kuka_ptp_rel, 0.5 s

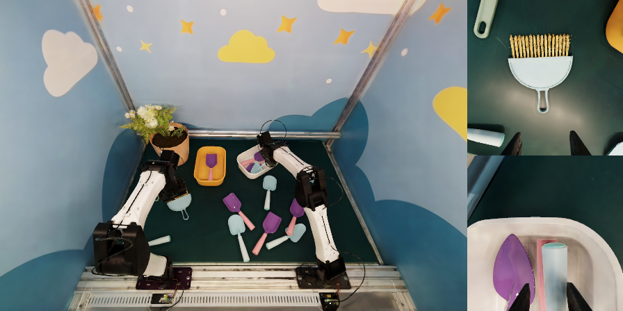R joints 22 141 124 -45 24 71, 571 -166 61, 53 -24 -82, -75 -59 -31, 35. L joints -3 83 71 -67 0 -31, 282 290 142, 17 0 -98, 45 -89 8, 43. Camera -116 70 872, 65 -3 -76, 0 -100 3

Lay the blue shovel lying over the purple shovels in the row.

R: PTP_REL {A1 -2.00, A2 -8.16, A3 -0.28, A4 -10.23, A5 -3.19, A6 0.72}
R: GRIP(43.8)
L: PTP_REL {A1 -12.43, A2 -2.91, A3 -5.16, A4 1.12, A5 -2.78, A6 -10.12}
L: GRIP(43.6)
